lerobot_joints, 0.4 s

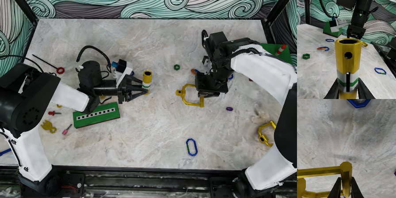R joints 15 103 74 -60 -10 16, 312 -197 70, -4 16 -99, -3 -99 -16, 15. L joints -21 118 42 62 64 -4, 320 16 103, 6 -99 -9, -96 -9 28, 28. Camera -2 -18 698, 42 3 -91, 2 -100 -2
{"right_j1.pos": 14.9, "right_j2.pos": 103.5, "right_j3.pos": 73.9, "right_j4.pos": -60.1, "right_j5.pos": -9.5, "right_j6.pos": 15.8, "right_grip.pos": 16, "left_j1.pos": -21.3, "left_j2.pos": 118.1, "left_j3.pos": 42.1, "left_j4.pos": 62.1, "left_j5.pos": 63.6, "left_j6.pos": -3.6, "left_grip.pos": 31}

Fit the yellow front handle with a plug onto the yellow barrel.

{"right_j1.pos": 15.0, "right_j2.pos": 95.8, "right_j3.pos": 77.2, "right_j4.pos": -52.1, "right_j5.pos": -19.2, "right_j6.pos": 4.4, "right_grip.pos": 0, "left_j1.pos": -22.2, "left_j2.pos": 113.9, "left_j3.pos": 40.2, "left_j4.pos": 63.2, "left_j5.pos": 64.4, "left_j6.pos": -18.1, "left_grip.pos": 0}
